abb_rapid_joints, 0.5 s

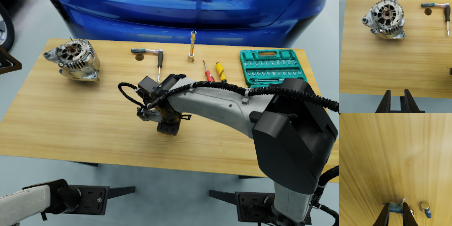R joints 52 124 91 -57 0 -26, 248 9 21, -1 -1 -100, 98 -21 -1, 20. L joints 13 78 98 -83 6 12, 279 357 316, 46 0 -89, -1 -100 -1, 19. Camera 57 -3 575, 41 3 -91, 4 -100 -2
T_ROB_R: MoveAbsJ [52.1,124.4,90.8,-57.0,0.1,-25.6], vmax, fine, tool0;
T_ROB_R: g_MoveTo 19.8;
T_ROB_L: MoveAbsJ [13.0,77.9,98.1,-83.4,5.9,12.2], vmax, fine, tool0;
T_ROB_L: g_MoveTo 19.0;

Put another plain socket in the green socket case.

T_ROB_R: MoveAbsJ [46.6,114.4,90.8,-67.0,0.1,-23.4], vmax, fine, tool0;
T_ROB_R: g_MoveTo 15.8;
T_ROB_L: MoveAbsJ [12.5,77.7,97.6,-83.2,5.7,11.9], vmax, fine, tool0;
T_ROB_L: g_MoveTo 18.3;
